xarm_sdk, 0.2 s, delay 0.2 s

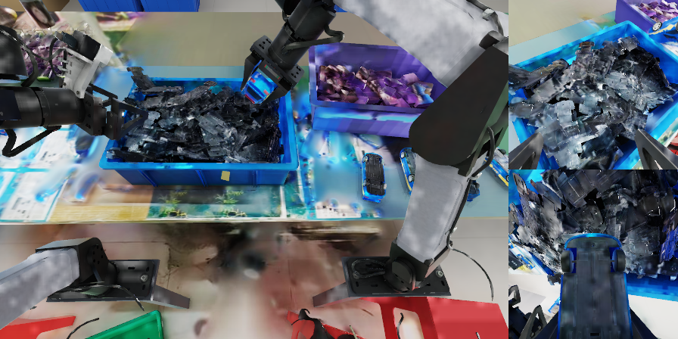R 318 -12 226, -2 52 -85, -44 -77 -46, 49. L 280 244 227, 65 -51 -57, -58 -81 6, 92. Camera -84 0 556, 54 -2 -84, -1 -100 1
right.set_servo_cartesian([318.5, -11.5, 226.2, -151.7, 14.2, -22.2])
right.set_gripper_position(456)
left.set_servo_cartesian([279.7, 243.7, 226.8, 174.1, -55.2, -31.0])
left.set_gripper_position(850)

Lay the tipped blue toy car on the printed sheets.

right.set_servo_cartesian([313.6, 26.1, 234.9, -146.4, 41.0, -23.4])
right.set_gripper_position(60)
left.set_servo_cartesian([286.6, 200.9, 233.4, 190.6, -69.4, -60.1])
